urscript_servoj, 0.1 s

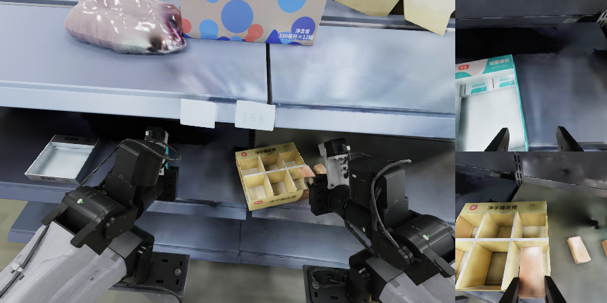R joints 29 17 13 -29 9 7, 199 -141 102, 78 27 -56, 32 -95 -2, 26. L joints -25 15 15 -41 -18 -14, 194 204 94, 78 -2 -63, -3 -100 -1, 49. Camera -125 41 574, 64 3 -77, 8 -100 2
servoj([0.5115, 0.3050, 0.2228, -0.5058, 0.1529, 0.1216]) # right
rq_move(184) # right
servoj([-0.4281, 0.2558, 0.2681, -0.7220, -0.3080, -0.2505]) # left
rq_move(119) # left

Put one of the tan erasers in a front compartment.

servoj([0.5629, 0.3293, 0.2030, -0.4643, 0.2269, 0.1667]) # right
rq_move(192) # right
servoj([-0.3291, 0.2001, 0.2714, -0.7355, -0.2071, -0.1615]) # left
rq_move(116) # left
